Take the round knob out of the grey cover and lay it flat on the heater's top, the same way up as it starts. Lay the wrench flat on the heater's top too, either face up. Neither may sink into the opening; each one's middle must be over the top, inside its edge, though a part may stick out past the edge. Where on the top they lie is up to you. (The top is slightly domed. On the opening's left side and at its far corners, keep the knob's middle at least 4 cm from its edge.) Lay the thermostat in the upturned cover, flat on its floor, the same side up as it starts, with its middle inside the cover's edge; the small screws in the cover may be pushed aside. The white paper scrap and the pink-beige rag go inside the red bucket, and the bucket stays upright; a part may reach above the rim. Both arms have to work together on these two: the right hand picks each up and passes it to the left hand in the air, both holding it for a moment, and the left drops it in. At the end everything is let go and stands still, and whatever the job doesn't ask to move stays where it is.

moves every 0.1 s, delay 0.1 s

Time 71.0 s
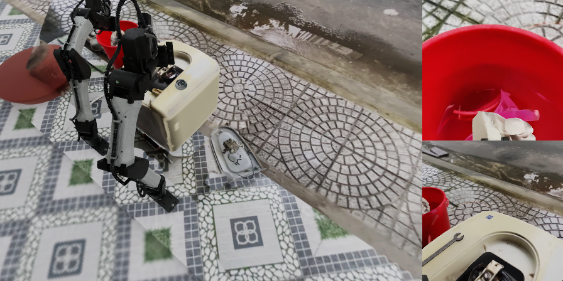C561 R455611406504524597600500496090 L370677533511567573599498486009

L499504499
L501502499
L501502499
hold
hold
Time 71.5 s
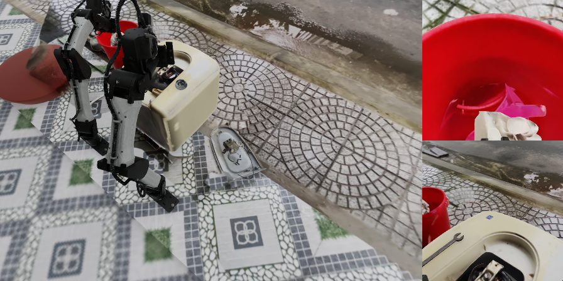C561 R455611406504524597600500496090 L369680532510569572599500487009

L501496500
L501496500
L501496500
L501496500
L501495501
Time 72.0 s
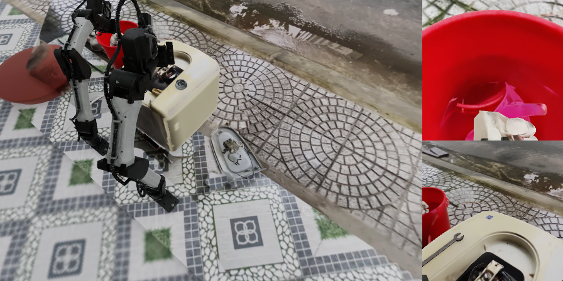C561 R455611406504524597600500496090 L369680532510569571599500487009

L501495501
L501495500
L501495500
L501495501
L501496501
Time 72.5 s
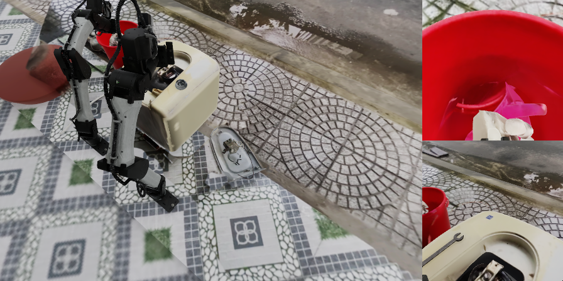C561 R455611406504524597600500496090 L369680532510569571599500487009

L501495501
L501496501
L501496500
L501496501
L501496501
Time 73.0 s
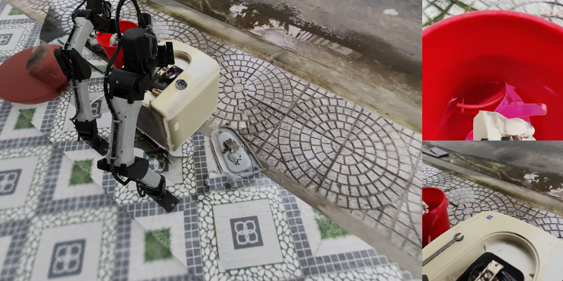C561 R455611406504524597600500496090 L369680532510569571599500487009

L501496500
L500496500
L500496500
L500497500
L500497500
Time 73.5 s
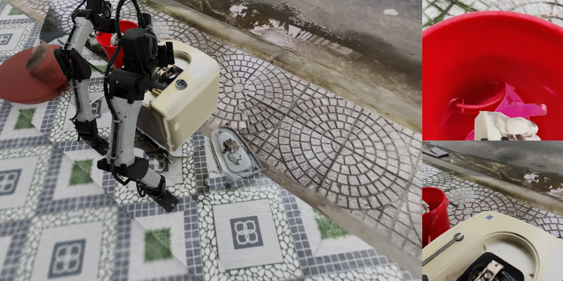C561 R455611406504524597600500496090 L369680532510569571599500487009

L500497501
L500497500
L500497500
L500497500501500499540
L500498500500500499540
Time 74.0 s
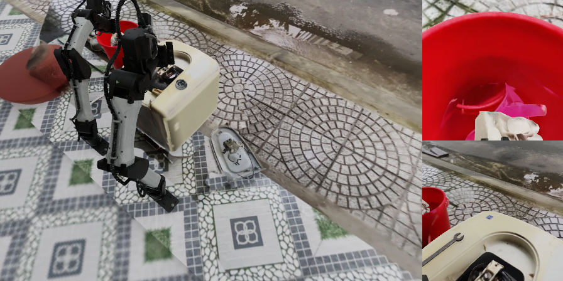C561 R455611406504524597600500496090 L369680532510569572599500487014

L500498500500500500540
L500499499500500500540
L500503499499500500540
L500505498498500500522
L500505498498500500505
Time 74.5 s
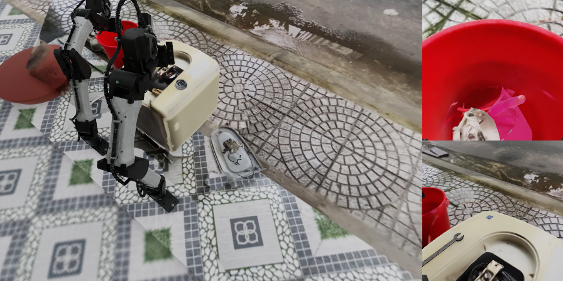C561 R455611406504524597600500496090 L369678533510568573599500487093

L500505498
L500505498
L500504498
L499498492
L498491486
L497477474
L495464463
